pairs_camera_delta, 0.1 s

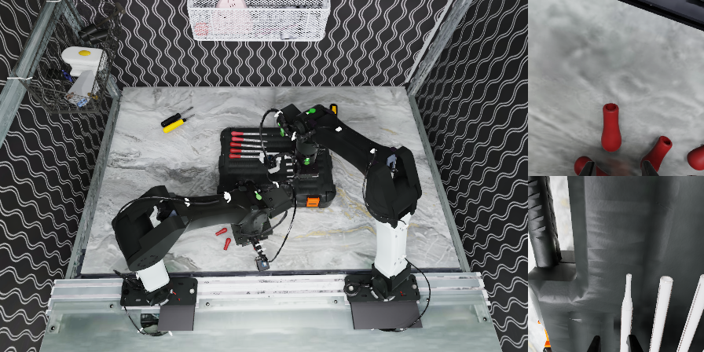R 114 -4 962, 1 51 86, -5 -86 51, 17. L -35 180 931, -3 48 88, -95 26 -18, 27. Camera 944, 2 -48 -88

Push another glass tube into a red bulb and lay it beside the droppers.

R: position x=-4 y=-3 z=+6 rotation rx=+1.7 ry=-1.1 rz=+0.6 grip=-1 | L: position x=+3 y=+8 z=+16 rotation rx=-0.2 ry=+0.5 rz=+0.1 grip=+1
